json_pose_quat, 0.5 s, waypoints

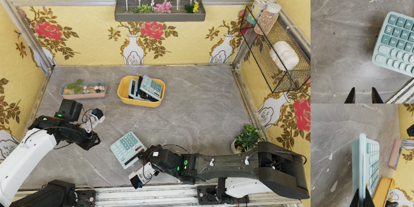R 140 24 95, 44 68 -59, 44 41 80, 7. L 200 204 127, 19 -34 -92, -58 -79 18, 23. Camera -108 -15 829, 57 -4 -82, -4 -100 2
{"right": {"position": [0.140, 0.024, 0.095], "rotation": [0.097, 0.316, 0.833, 0.443], "gripper": 0.007}, "left": {"position": [0.200, 0.204, 0.127], "rotation": [0.140, 0.936, -0.289, 0.142], "gripper": 0.023}}

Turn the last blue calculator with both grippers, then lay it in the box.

{"right": {"position": [0.195, 0.051, 0.157], "rotation": [0.182, 0.388, 0.797, 0.425], "gripper": 0.000}, "left": {"position": [0.224, 0.265, 0.146], "rotation": [0.126, 0.956, -0.209, 0.161], "gripper": 0.022}}
